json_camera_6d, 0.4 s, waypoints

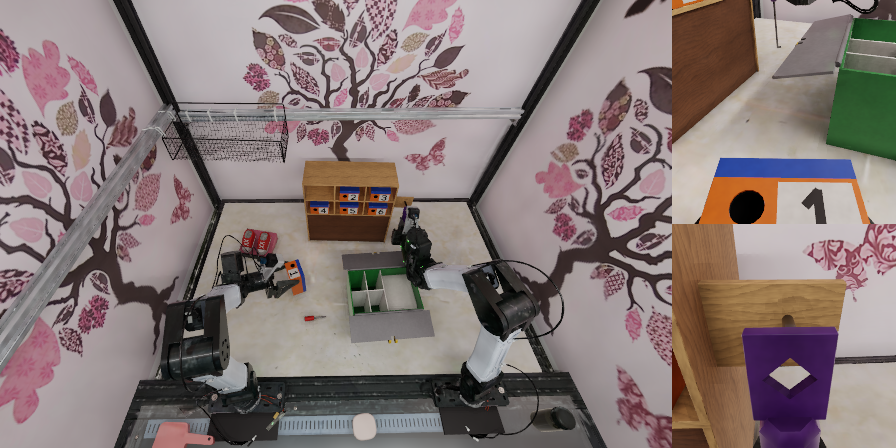R 239 -12 947, 4 -67 74, 100 3 -2, 20. L -140 156 858, 89 -14 43, 39 72 -57, 64. Camera 890, 1 -64 -77
{"right": {"position": [0.239, -0.012, 0.947], "rotation": [0.003, -0.740, -0.673, 0.999, 0.026, -0.024], "gripper": 0.020}, "left": {"position": [-0.140, 0.156, 0.858], "rotation": [0.232, -0.676, -0.699, 0.392, 0.723, -0.569], "gripper": 0.064}}

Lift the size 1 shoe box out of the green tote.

{"right": {"position": [0.240, -0.019, 0.948], "rotation": [0.012, -0.725, -0.689, 0.999, 0.034, -0.019], "gripper": 0.015}, "left": {"position": [-0.140, 0.186, 0.878], "rotation": [0.203, -0.676, -0.708, 0.362, 0.724, -0.587], "gripper": 0.060}}
